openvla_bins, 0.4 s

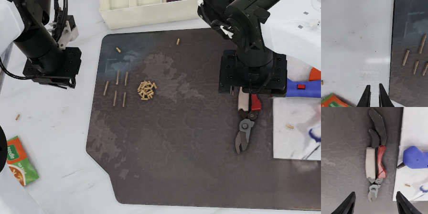R 167 -30 690, 16 38 91, 98 7 -21, 64. L -194 -50 785, 17 42 89, 97 7 -22, 13. Camera 719, -18 -39 -90

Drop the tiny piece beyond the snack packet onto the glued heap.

128 128 128 128 128 128 178 83 142 129 131 133 144 51
